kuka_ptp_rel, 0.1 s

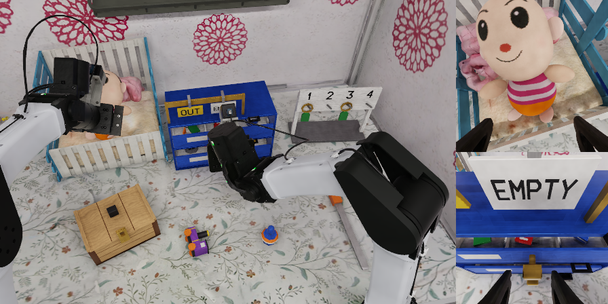R joints 36 105 58 16 31 18, 445 -94 122, 90 1 -44, 0 -100 -1, 45. L joints -12 118 98 -29 -6 5, 544 197 155, 68 -5 -73, -22 -97 -14, 91. Camera -119 2 745, 65 -12 -76, -18 -98 0

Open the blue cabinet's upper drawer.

R: PTP_REL {A1 -0.21, A2 0.41, A3 0.41, A4 0.00, A5 -0.04, A6 -0.13}
R: GRIP(46.2)
L: GRIP(91.4)
